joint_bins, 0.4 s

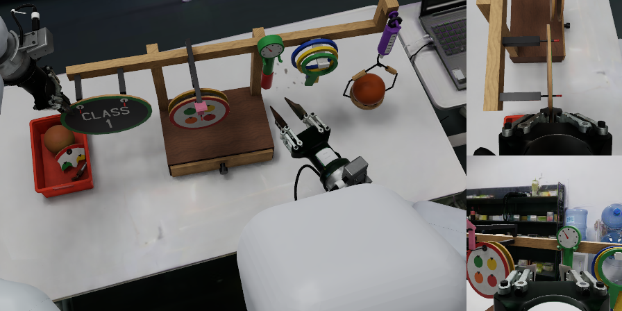R joints -44 24 -24 118 50 16 31, 538 -180 280, 95 31 -3, 31 -95 0, 36. L joints -46 -62 99 -44 -50 0 79, 643 240 276, -2 -28 -96, -100 9 0, 5. Camera -31 79 1314, 42 -12 -90, -27 -96 0

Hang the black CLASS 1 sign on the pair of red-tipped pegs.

128 128 128 128 128 128 128 106 128 124 134 133 121 125 128 0
